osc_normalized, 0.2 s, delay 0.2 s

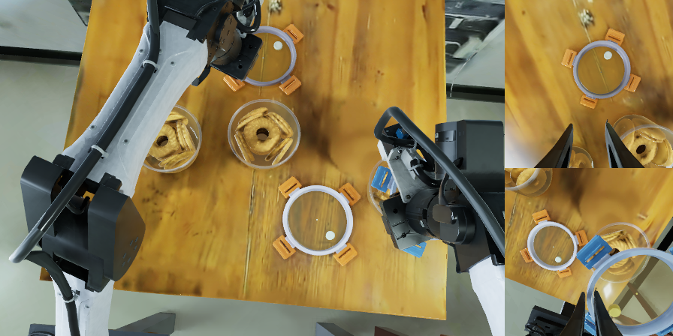R 260 -202 143, 20 9 -98, 41 -91 0, 8. L 495 53 110, 30 -13 -94, -41 -91 -1, 35. Camera 155 2 782, 23 1 -97, 7 -100 1

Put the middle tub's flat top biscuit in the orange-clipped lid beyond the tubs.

[0.000, 0.000, 0.000, 0.000, 0.000, 0.000, 1.00, -0.132, -0.027, 0.017, 0.037, 0.024, -0.355, 0.14]
